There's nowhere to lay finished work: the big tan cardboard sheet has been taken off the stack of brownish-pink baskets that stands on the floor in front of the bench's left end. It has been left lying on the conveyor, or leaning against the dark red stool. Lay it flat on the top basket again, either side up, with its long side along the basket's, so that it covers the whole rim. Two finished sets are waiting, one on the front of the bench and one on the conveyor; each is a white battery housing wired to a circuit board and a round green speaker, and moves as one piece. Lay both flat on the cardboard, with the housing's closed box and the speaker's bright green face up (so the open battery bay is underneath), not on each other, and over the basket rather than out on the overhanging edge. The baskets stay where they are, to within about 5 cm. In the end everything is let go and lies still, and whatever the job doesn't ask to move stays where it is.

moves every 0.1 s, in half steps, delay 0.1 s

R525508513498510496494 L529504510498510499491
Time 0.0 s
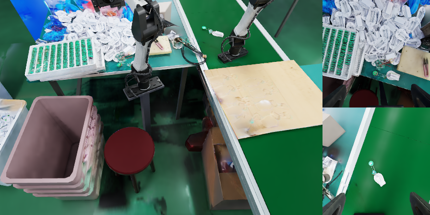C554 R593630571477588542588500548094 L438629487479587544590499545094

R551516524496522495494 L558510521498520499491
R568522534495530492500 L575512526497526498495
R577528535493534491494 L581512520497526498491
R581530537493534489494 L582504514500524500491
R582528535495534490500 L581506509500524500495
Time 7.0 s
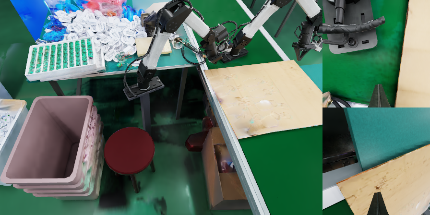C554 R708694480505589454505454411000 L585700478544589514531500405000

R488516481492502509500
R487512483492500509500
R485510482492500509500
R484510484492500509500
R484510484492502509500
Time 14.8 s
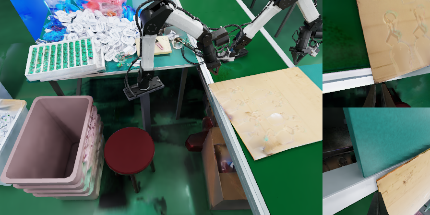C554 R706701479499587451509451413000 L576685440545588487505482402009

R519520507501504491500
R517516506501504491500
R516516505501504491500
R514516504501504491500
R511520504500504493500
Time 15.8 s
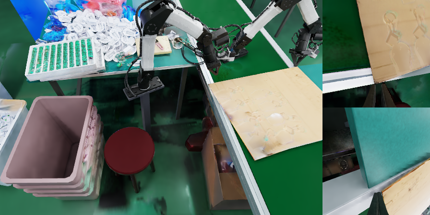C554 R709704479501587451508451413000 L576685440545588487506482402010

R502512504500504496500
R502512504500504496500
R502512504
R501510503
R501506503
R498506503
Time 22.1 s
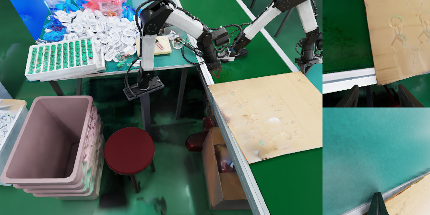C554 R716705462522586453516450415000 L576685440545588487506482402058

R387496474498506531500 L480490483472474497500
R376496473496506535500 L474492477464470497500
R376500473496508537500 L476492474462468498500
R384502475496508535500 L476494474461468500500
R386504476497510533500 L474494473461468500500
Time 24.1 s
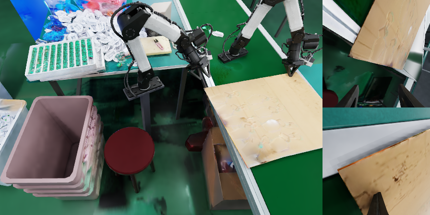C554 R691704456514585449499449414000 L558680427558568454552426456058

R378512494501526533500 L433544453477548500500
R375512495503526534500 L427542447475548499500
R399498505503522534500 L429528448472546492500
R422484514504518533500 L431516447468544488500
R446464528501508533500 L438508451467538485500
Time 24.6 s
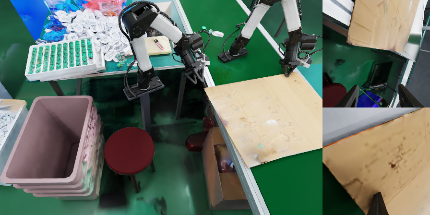C554 R685704455508585448491449415000 L551684423549560436537420453058

R470444538499498529500 L442504453467532485500
R496430537495494520500 L447498456469526486500
R518420525490492508500 L456498464474520494500
R523418512487496502500 L465498470478514498500
R519424504487496499500 L472500474481508505500
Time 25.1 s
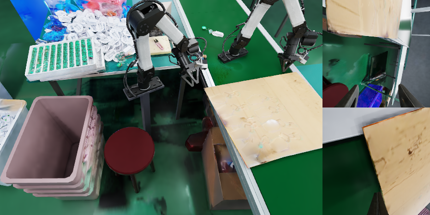C554 R683700465498588452502452412000 L546684420544548424519412456058

R516426500487498499500 L477498477483506506500
R515430495486498496500 L477500479483504509500
R514432492486500496500 L477502479484502511500
R513434489485500493500 L478504482487502511500
R513434489485500493500 L482502487489500510500
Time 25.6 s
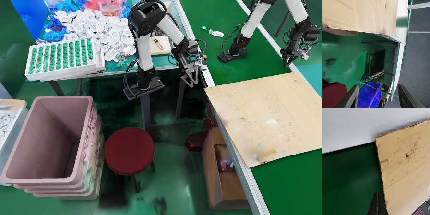C554 R686697468499588452507452412000 L544684418543544421517410459058

R515434490485500493500 L489502491494500506500
R518432490485500493500 L495500497
R515436486486502492500
R510442483486502492500
R504446481487504495500
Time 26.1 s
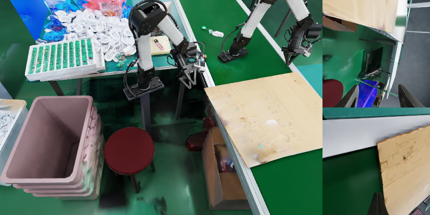C554 R688694470500587452509452413000 L542684417541542419520409463058

R504448481487504495500
R507446481487502495500
R507446481486502492500
R508452484488502493500
R503464488492502493500
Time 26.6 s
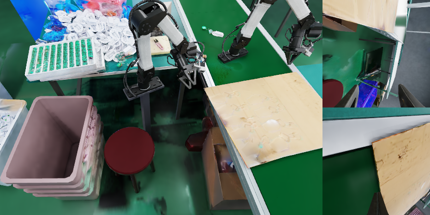C554 R688691469500586449508449414000 L542684417541542419520409463058

R502478492496502495500
R500490496
hold
hold
hold
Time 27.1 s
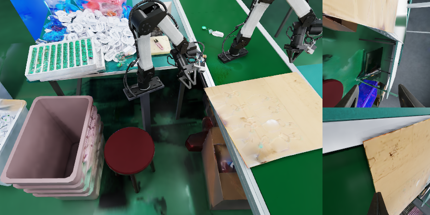C554 R688688468501585447507447416000 L542684417541542419520409463058

hold
R527508486501494498500
R551516470503490499500
R572526457504484500500
R564536464505484503500
R566552472507480504500
R573558476510478503500
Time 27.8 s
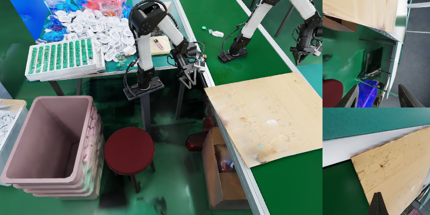C554 R696688462503584446509446416000 L542684417541542419520409463058

R586564470511478502500
R574560474512480500500
R561568483512480500500
R552576491512478500500
R540578496509482501500
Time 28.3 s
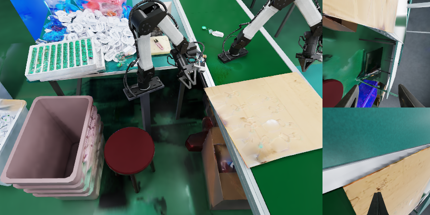C554 R706695456506585448516448416000 L542684417541542419520409463058

R529572499507486500500
R519558500507490500500
R509552501507492500500
R492552502508494502500
R477552503507494504500
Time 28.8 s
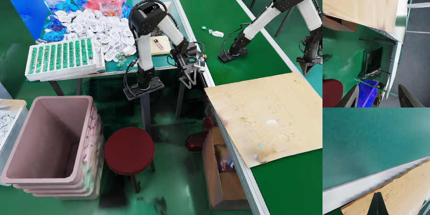C554 R711699455510585449519448417000 L542684417541542419521409463058

R466550506509494505500
R465540504509494505500
R471526501507494500500
R474516501507494497500
R471518501505494499500
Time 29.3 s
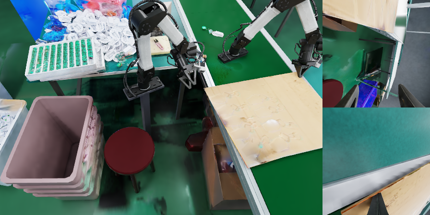C554 R705704455507586450520450416000 L542684417541542419520409463058

R472520504505494499500
R472524504505492499500
R470524503505494499500
R467524504507496500500
R465524504507498500500
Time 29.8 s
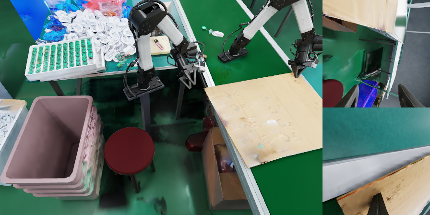C554 R700704454508586449520449416000 L542684417541542419520409463058

R462524505507500500500
R461524507506502501500
R461524507508504502500
R459524506506508501500
R455524506506512501500
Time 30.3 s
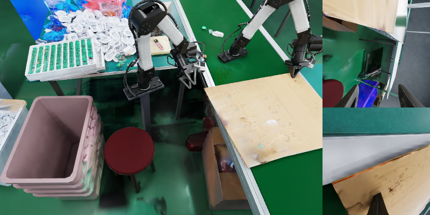C554 R694704454507586449517449416000 L542684417541543419520410463058

R452524506506514501500
R451524503505514503500
R449522504505514503500
R447522503504514505500
R444522504504516505500
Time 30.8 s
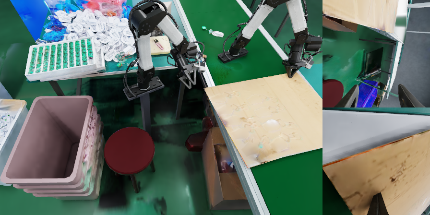C554 R690704453506586449510449415000 L542684417541543419520410463058

R445522502504516505500
R442522503503516507500
R440522503503516507500
R439520505502516508500
R439520505504516509500
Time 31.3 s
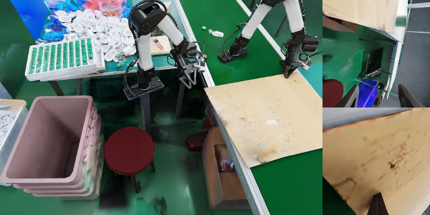C554 R684704453503586448502448414000 L542684417541543419520410463058

R439520505504516509500
R439520505505516508500
R439520505503516507500
R464504513503512507500
R488488523502508508500
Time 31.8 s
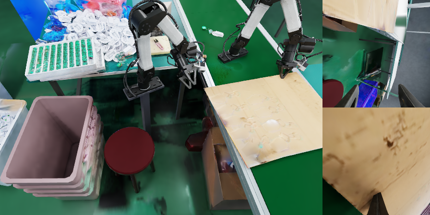C554 R677704452498586448494448415000 L542684417541543419520410463058

R519462539500496507500
R547436549498486503500
R561420565496478502500
R560416575497474505500
R528448554498484508500
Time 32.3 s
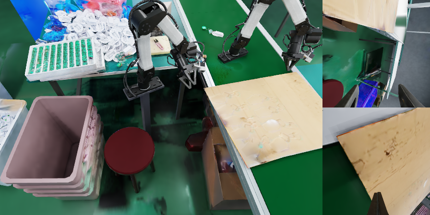C554 R687693461502585447500447415000 L542684417541543419520410463058

R500480528498494511500
R477504507500500512500
R478508498501502510500
R487508499500502507500
R489508498
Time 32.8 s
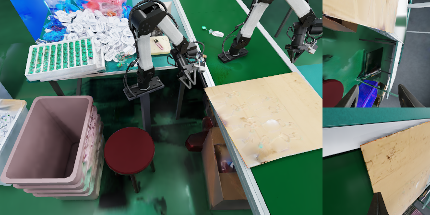C554 R690687467503584447507446416000 L542684417541543419520410463058

R492506498
R497506498
R497506498
R498506499
R498506499
R498506499
R498506499
R500506500
R500506500
R500506500
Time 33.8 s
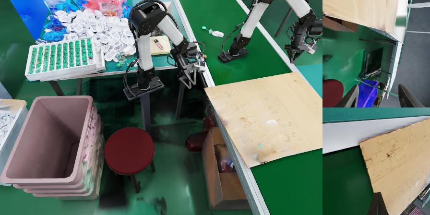C554 R689687466502584446506446416000 L542684417541543419520410463058

hold
hold
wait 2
R526508488501494498500
R553514474503488499500
R578518463504484498500
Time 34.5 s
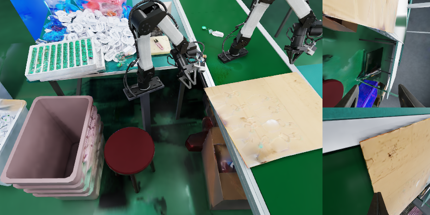C554 R689689465499585447508447416000 L542684417541543419520410463058

R580506471504484493500
R588510478506480490500
R590520482510478492500
R594528479510478492500
R583526482510480492500
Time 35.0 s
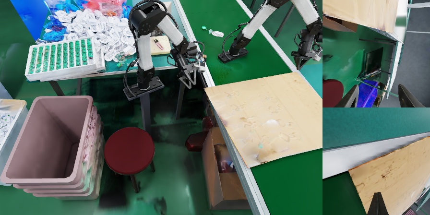C554 R700694458501585447514448416000 L542684417541543419520410463058

R569526490510480492500
R557524494508482491500
R549526499508482491500
R542520500506486490500
R537518504506488490500
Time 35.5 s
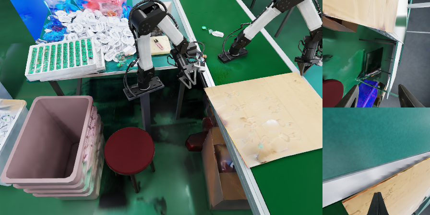C554 R707700455503586450520450416000 L542684417541543419520410463058

R532516505505490491500
R526520506505492491500
R522518506506492494500
R519520507506494494500
R516524508506494494500
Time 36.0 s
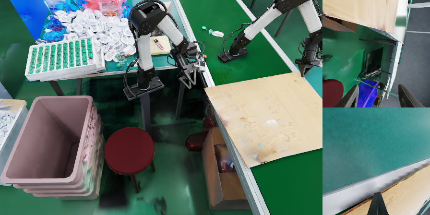C554 R709703455506586450521450416000 L542684417541543419520410463058

R515524509506494494500
R513520510506494494500
R510516511507494497500
R508514510507494497500
R508514510507494497500
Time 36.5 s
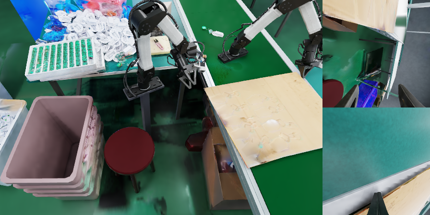C554 R710704455507586450521449416000 L542684417541543419520410463058

R508514510507494497500
R507512509505494499500
R505510508505496499500
R503510507
R501508505
